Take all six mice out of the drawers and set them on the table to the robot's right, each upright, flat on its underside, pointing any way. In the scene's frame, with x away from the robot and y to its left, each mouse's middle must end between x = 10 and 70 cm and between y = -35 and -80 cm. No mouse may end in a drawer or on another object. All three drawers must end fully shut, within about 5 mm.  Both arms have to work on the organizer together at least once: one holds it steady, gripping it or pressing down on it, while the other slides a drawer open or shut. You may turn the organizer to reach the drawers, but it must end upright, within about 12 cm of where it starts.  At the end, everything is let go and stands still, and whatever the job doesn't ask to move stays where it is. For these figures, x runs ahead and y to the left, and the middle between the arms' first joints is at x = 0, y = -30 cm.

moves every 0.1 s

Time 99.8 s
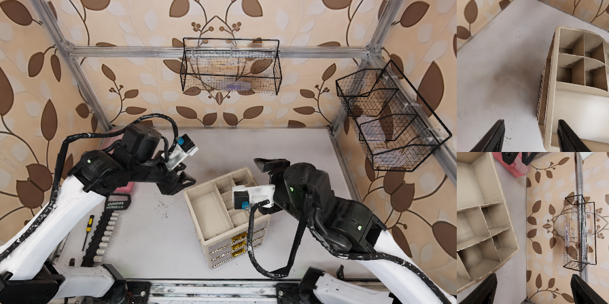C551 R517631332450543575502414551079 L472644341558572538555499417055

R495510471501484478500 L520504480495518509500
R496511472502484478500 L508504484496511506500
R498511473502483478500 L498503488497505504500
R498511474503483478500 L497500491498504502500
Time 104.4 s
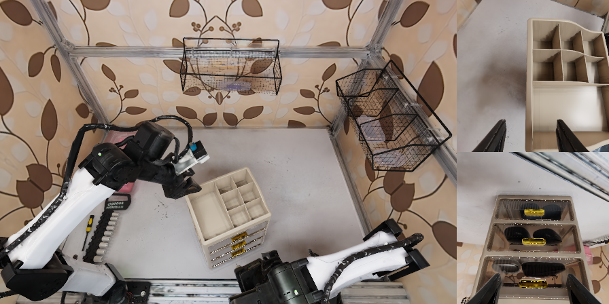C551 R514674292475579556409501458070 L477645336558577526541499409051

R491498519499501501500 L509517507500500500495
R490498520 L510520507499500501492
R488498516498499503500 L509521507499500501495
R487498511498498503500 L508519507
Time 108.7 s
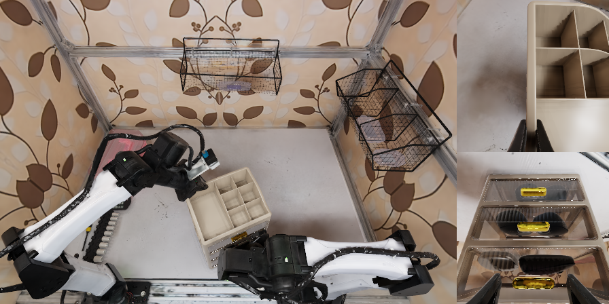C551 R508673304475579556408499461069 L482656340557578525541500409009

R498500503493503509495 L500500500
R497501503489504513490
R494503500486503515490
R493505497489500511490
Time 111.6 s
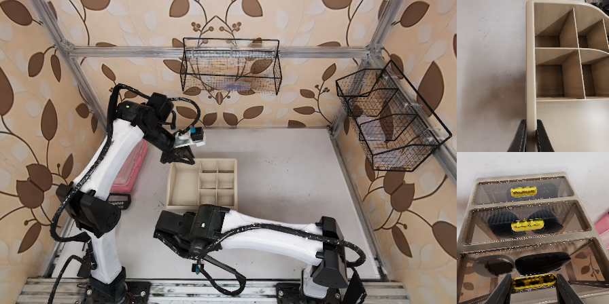C551 R480672321490581558401486502047 L471656362560580496497498400009

R492504504500509501500 L503499500498507497500
R494504502500507501500 L503499499498506496500
R495504501500507501500 L503498500499505496500
R494503502500507501500 L504498502500505496500
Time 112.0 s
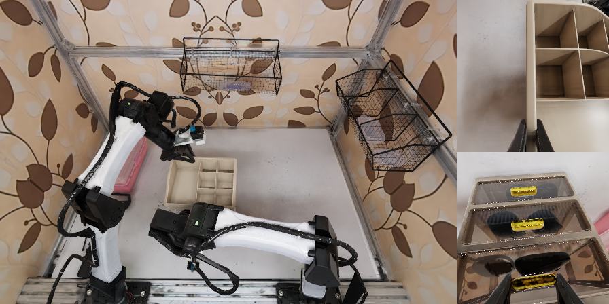C551 R478672322492581558401486506047 L471656364561579495493498400009

R496503500499506502500 L504498499499504497500
R499504499499504502500 L504499495498502497500
R501504497499503502500 L505500495498501497500
R503504496499502501500 L505500495499500497500
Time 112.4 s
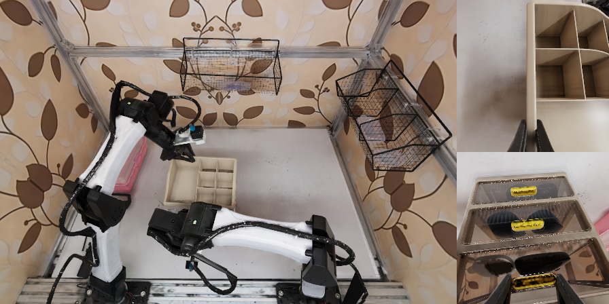C551 R478672322492581558401486506047 L471656364561579495493499400009

R503504496 L505500496499500497500
R503504496 L504500496
R503504496 L504500496
R503504496 L504500496
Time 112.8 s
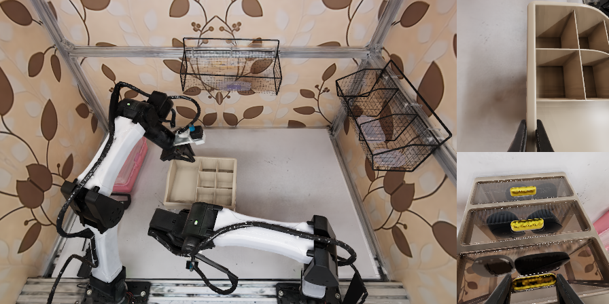C551 R478672322491581559401485506047 L471656364562579495493500400009

R502504496 L504500496
R502503496 L504500496
R502503497 L504500496
R503503498499503501500 L503500496
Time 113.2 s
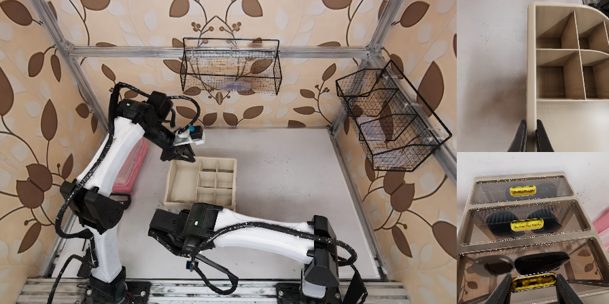C551 R478672322491580559401485506047 L472656364562578496493500400009

R503503498499503501500 L503500497
R502503498 L502500497
R502503498 L502500497
R502503498 L502500498
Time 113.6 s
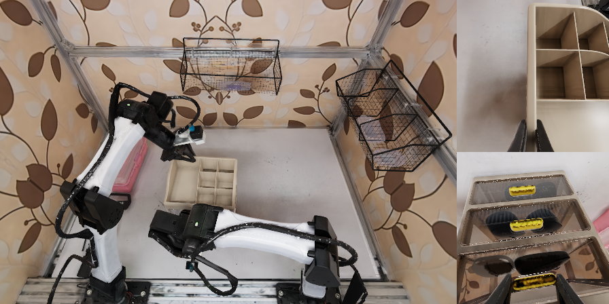C551 R478673322491580560402484507047 L472656364563578495493500400009

R501503498 L502500498
R501502498 L501500498
R501502498
R501502498
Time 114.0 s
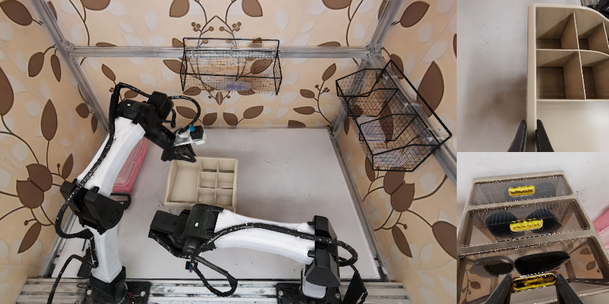C551 R478673322491580560402483508047 L472656364563578495493500400009

R501502498
R501502498
R501502498
R501502498
R501502498
R499502490 L500501499
R498502483 L500502500500500500500
R497502470
R496502460
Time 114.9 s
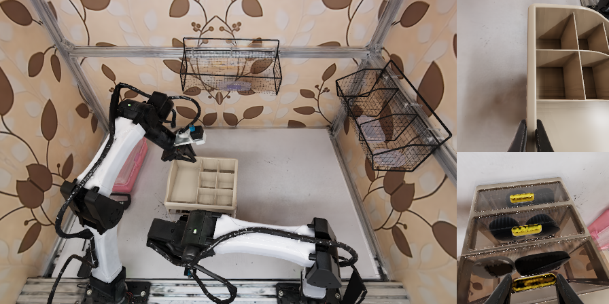C551 R478673318491580559402483509047 L472656364563577495492500400009

R497502468
R496502468
R496502468
R496502472501500497500 L499502500
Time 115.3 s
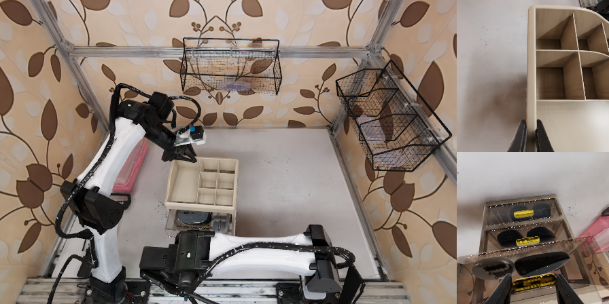C551 R477673305491581558402482509047 L473656364564577495492500400009

R496502472501500497500 L498502500
R496502476502500497500 L498502500
R496502478502499497500 L497502501
R496502481502499497500 L496502501
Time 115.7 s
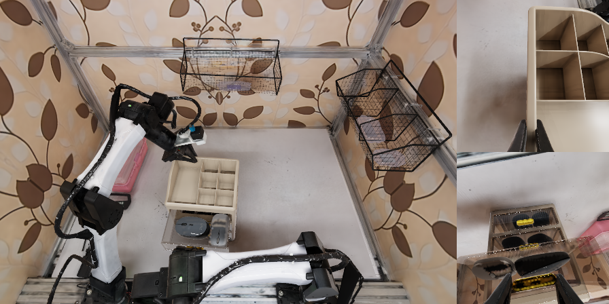C551 R476673296491581558402482510047 L473656363565576494491500400009

R497502489502499497500 L496502501
R497502492502499497500 L496502501
R497502493502499497500 L496502501
R497502492502498497500 L497502501
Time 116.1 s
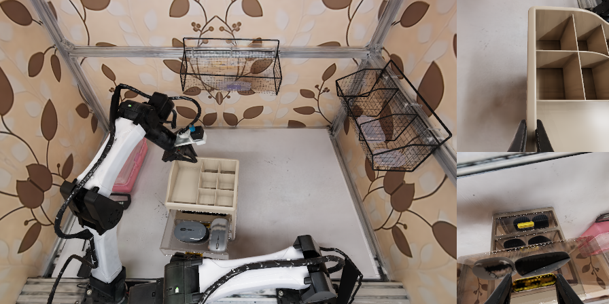C551 R476673293492581558402482510047 L473656363565576494491500400009

R497502492502498497500 L497502501
R497502492502498497500 L497502501
R497502491501498497500 L497502501
R497502493501498497500 L497502501
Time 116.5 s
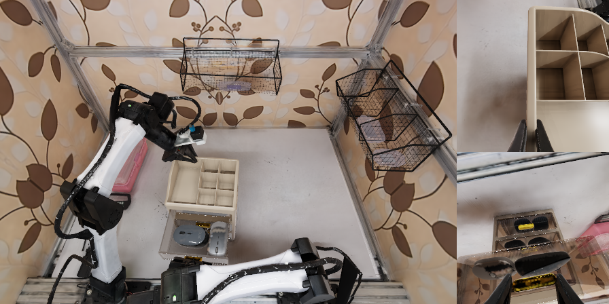C551 R476673290492581558402482511047 L473656363565576494491500400009

R497502496501498497500 L497502501
R497502497501498497500 L497502501
R497502497501498497500 L497502501
R497502497501498498500 L497502501
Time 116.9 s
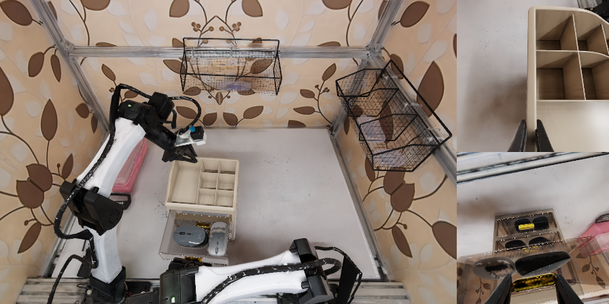C551 R476673290492581558402482511047 L473656363565576494491500400009

R498502497501498498500 L497502501
R498502497501497498500 L497502502
R498501498500497498500 L497502502
R498501498500497498500 L497502502
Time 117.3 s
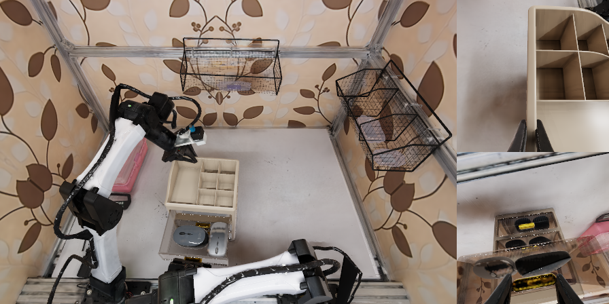C551 R476673290493580559402483512047 L473656363564576495491500400009

R498501498500497498500 L498502502
R498501498500497498500 L498502502
R498501498500497499500 L498501501
R498501498500497499500 L498501501
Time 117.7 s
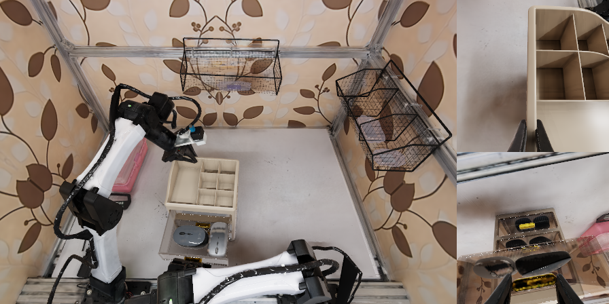C551 R476673290493580559402483512047 L473656363564576495491500400009

R498501498 L498501501
R498501498 L499501501
R498501498
R498501498
R498501498
R498501498
R498501499
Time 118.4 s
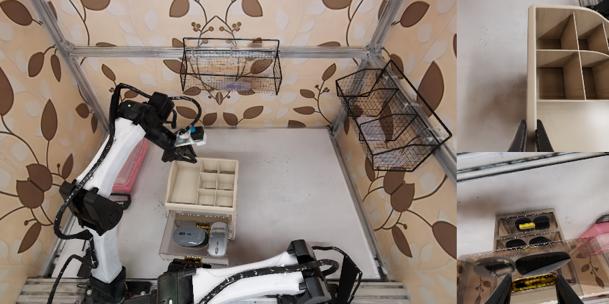C551 R476673290493580559402484510047 L473656363563577495492500400009

R498501499
R498501499
R498501499499500501515
R498501499499500501515
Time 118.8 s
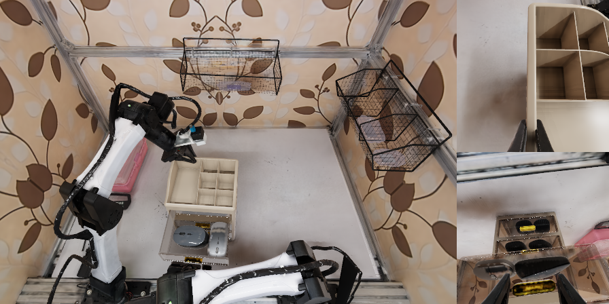C551 R476675287494582557401490505056 L473656363563578495493500400009

R497498503501503504510
R498488512503507508500
R500485513504507508500
R500485513504507507500
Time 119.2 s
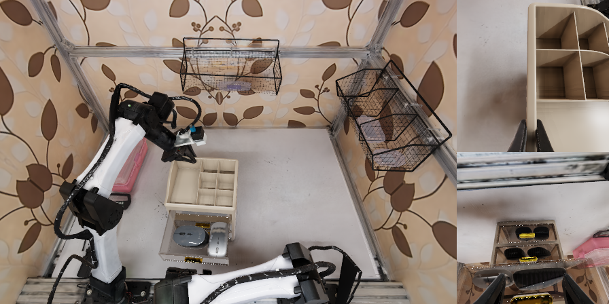C551 R475677286495583555401491504061 L473656363562578495493500400009

R500471507503506513500
R499458499500504517500
R501453499497506520500
R503455503494509520500
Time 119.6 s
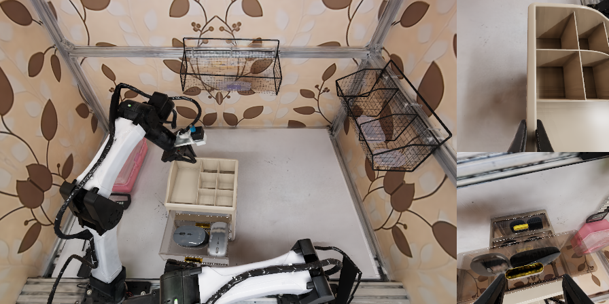C551 R474667288485582555404475511061 L473656363562578495493500400009

R505470506492513517500
R504482507490516514500
R504490508488519513500
R503492507486520513500
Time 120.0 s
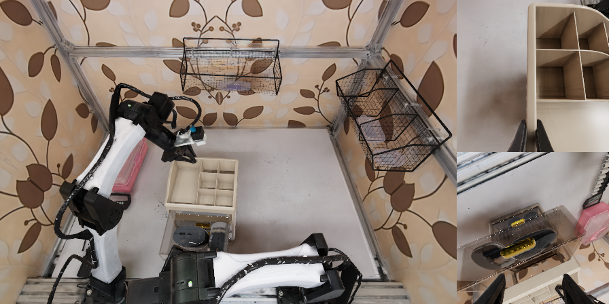C551 R474661291481583553411463527061 L473656363562578495493500400009

R502492506485520514500
R502491505485520514500
R502491505485520514500
R501490504484521514500
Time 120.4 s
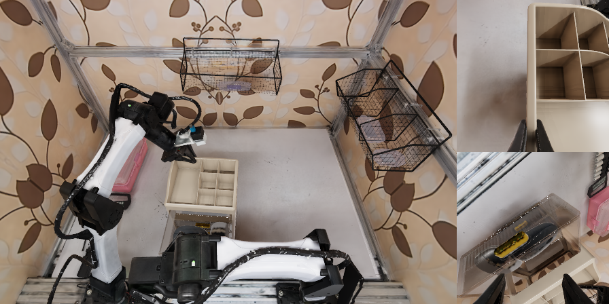C551 R475660295482586547424458548061 L473656363563578495493500400009

R501492505484521514500
R500493505484521514500
R498497505484521512500
R497496505484521512500
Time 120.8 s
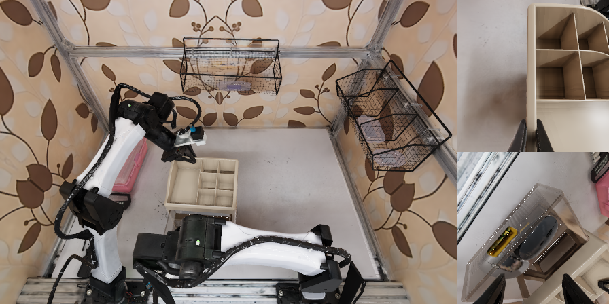C551 R475658299482590540441458569061 L473656363563578495492500400009

R495497505484522512505
R494502505484522510505
R492506505484522509505
R490508506484522508500
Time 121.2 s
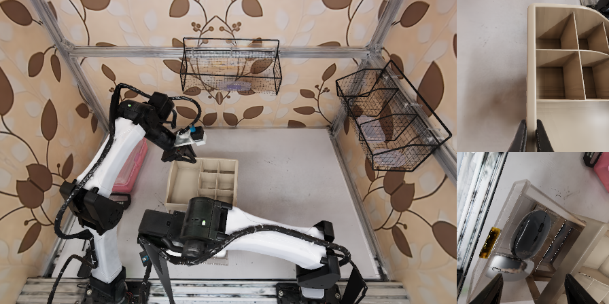C551 R476657303480592533462461584066 L473656363563578495492500400009

R489510506484522508500
R489509506484522508500
R490507501487516506500
R489505501488515506500
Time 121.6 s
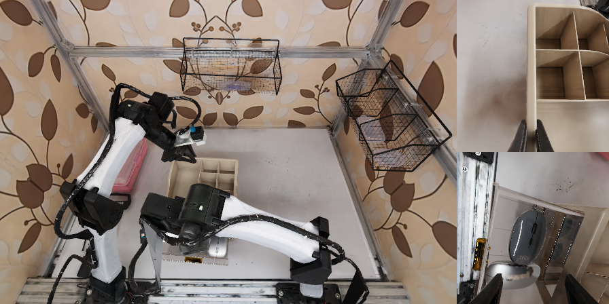C551 R475659307481594527483470594067 L473656363563578495492500400009

R489506500489514506500
R490507502489514505500
R491507503489514505506
R489507503489515506506
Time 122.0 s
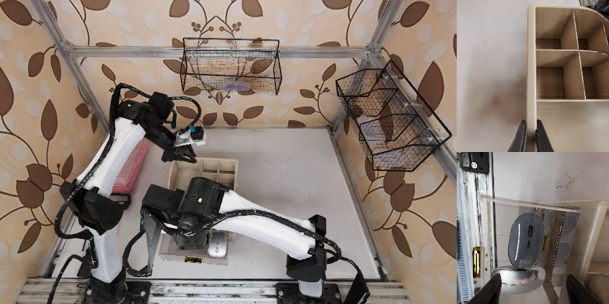C551 R474659309481595523497476597071 L473656363563577495492500400009

R489506503489515506500
R489504501491511506500
R489504499493507505500
R489503497495503504500
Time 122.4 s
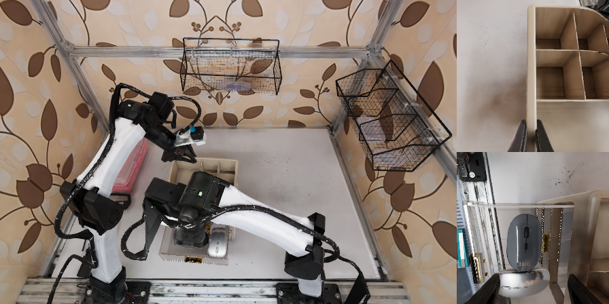C551 R474660310480596520508482598072 L473656363563577495492500400009

R489503496496501503500
R489503497497501503500
R489503497497500503500
R491502498498500503500
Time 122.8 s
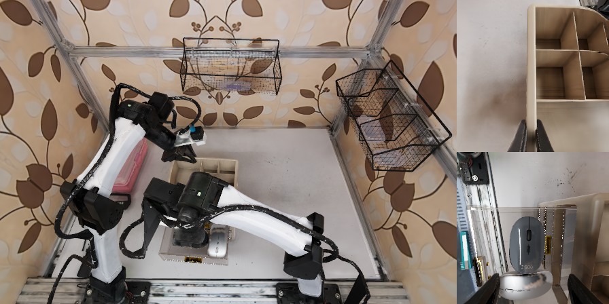C551 R473661309479596517509484598072 L473656363563577495492500400009

R493501499
R496500499
hold
hold
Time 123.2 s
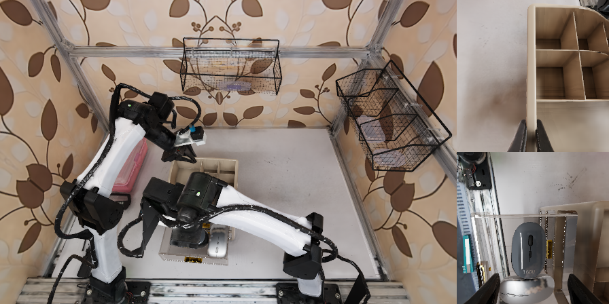C551 R471661309477596517510485598072 L473656363563577495492500400009

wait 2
R502512501499500495500
R503523501498501491500
R504532501497501488500
R505537501497501486500
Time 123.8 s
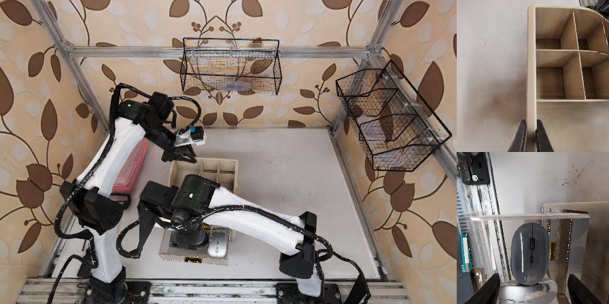C551 R471666309484598515509487599072 L473656363563577495492500400009

R505533501497500488500
R504529501498500489500
R504525501498500490500
R504524501498500491500
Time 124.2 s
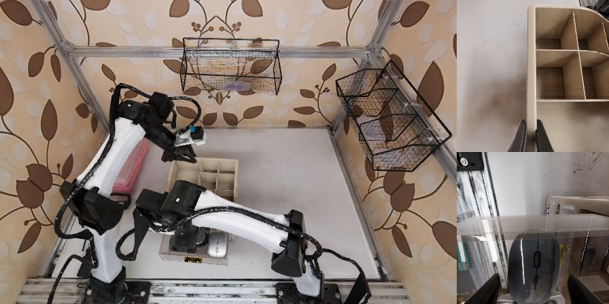C551 R471675309493599512508489599072 L473656363563577495492499400009

R505522501494500492500
R506519501490500494500
R506513501491500496500
R506507500494499497500
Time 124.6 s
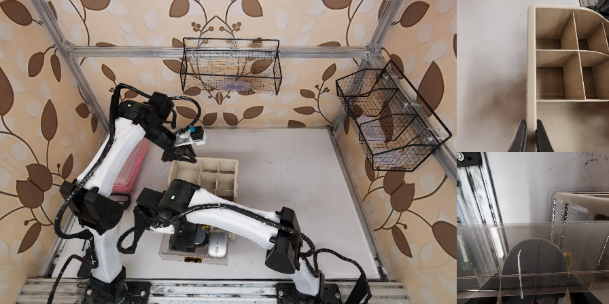C551 R471680310497600505510495599072 L473656363563577495492500400009

R505503498497498497494
R506503499498498497494
R505503500498498497488
R505502500499498497488
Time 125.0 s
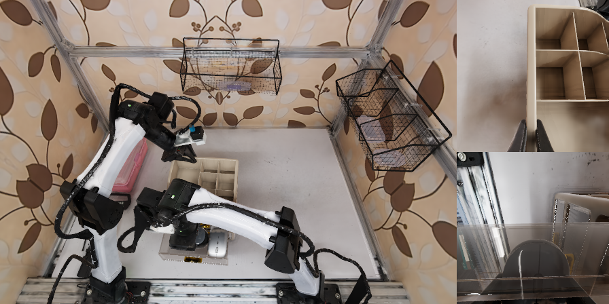C551 R471680310497600504510496599063 L473656363564577495492500400009

R505502500499498497488
R505502500499499497488
R505502499499499497494
R505502499499500497494
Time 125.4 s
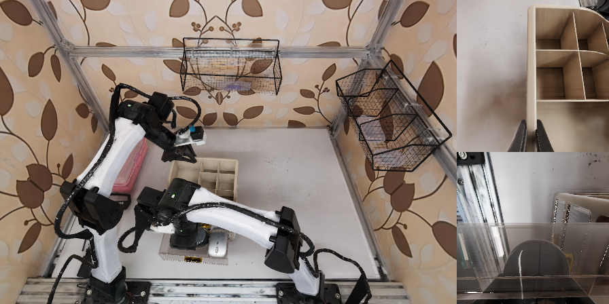C551 R471680310497600504508497600062 L473656363564577495492500400009

R505493499500500500494
R504483499501500504504
R504464499503500510500
R503445499506500517500
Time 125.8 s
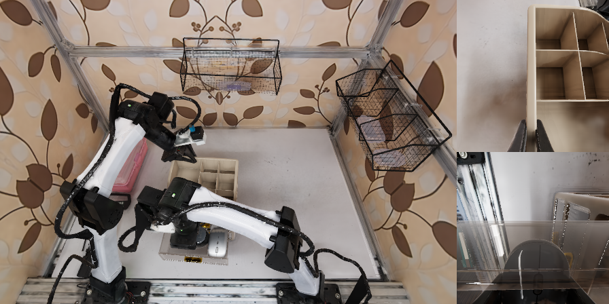C551 R471679310496600504508497600062 L473656363564577495492500400009

R502429499507500522500
R501420499509500526500
R502437498507500521500
R505461497504501512500
